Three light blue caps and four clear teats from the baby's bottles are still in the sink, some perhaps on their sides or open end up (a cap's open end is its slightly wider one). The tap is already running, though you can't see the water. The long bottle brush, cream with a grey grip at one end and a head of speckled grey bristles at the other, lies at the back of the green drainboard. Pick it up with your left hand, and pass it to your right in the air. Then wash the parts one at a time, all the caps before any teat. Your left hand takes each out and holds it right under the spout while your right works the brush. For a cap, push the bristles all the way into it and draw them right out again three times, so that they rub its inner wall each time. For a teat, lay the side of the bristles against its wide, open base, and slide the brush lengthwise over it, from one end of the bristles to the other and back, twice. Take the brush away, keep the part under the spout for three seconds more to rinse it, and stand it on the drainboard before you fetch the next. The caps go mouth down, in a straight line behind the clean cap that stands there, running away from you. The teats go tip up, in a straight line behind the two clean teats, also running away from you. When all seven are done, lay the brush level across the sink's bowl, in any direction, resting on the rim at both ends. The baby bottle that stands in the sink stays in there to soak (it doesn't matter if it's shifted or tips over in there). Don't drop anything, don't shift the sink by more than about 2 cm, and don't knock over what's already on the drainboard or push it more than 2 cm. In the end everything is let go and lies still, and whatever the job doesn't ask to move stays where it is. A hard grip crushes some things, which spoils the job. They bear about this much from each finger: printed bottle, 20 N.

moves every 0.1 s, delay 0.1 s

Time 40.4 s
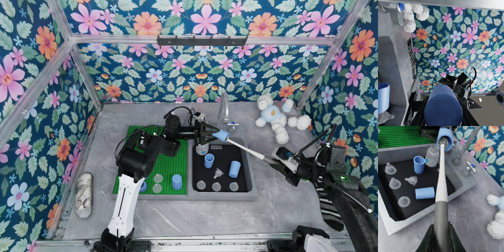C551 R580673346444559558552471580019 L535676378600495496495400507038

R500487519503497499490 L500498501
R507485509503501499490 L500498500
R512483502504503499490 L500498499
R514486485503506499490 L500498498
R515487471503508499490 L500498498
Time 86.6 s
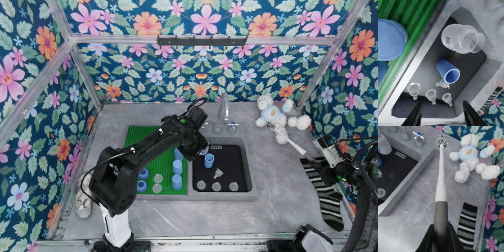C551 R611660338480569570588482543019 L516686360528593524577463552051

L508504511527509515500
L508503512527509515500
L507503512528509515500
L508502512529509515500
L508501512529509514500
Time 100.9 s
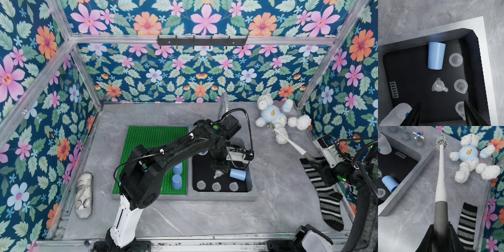C551 R611660338480569570588482543019 L539687348541591501482509402053

L504518511496513475500
L513523513497513475500
L521519512499512477500
L526521507499510483500
L525523503499508489500
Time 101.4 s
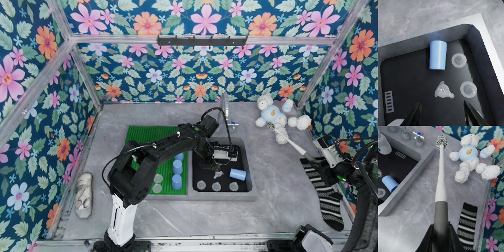C551 R611660338480569570588482543019 L538695353560579493475510404053

L522522500499506493500
L519520499499505495500
L516519498498504496500
L515519496498504497500
L514518495498503498500
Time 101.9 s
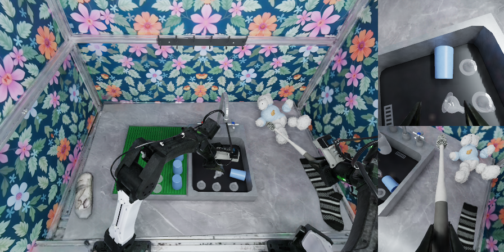C551 R611660338480569570588482543019 L543700355564577493474512404053

L513517495497503498500
L513517495497503498500
L511518496497502499500
L510515496497502499500
L509512496497502499500
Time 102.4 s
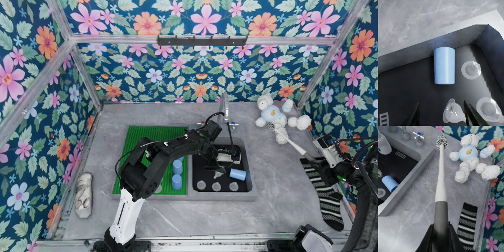C551 R611660338480569570588482543019 L545703355564577492473513405053

L508510496497502499500
L507510496497502499500
L507509497497502499500
L507509497497502499500
L507507497497501498500
L506501498
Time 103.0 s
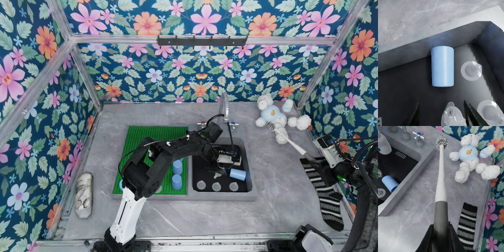C551 R611660338480569570588482543019 L545707354563577489472510405053

L505496500
L503496501
L501497501
L500498501
hold
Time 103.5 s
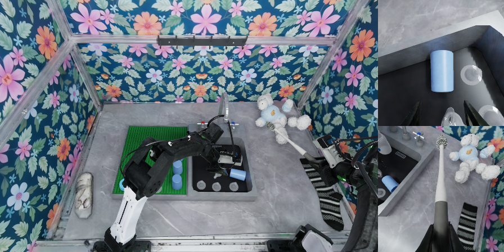C551 R611660338480569570588482543019 L547706354565575489472510405053

hold
L506506499
L511512498
L514516497
L513518498
L510515500
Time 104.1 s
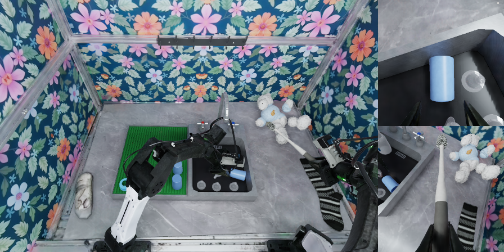C551 R611660338480569570588482543019 L551710352565575487471510405053

L508511503
L507509503
L506510502
L505512502
L505513502502499502500
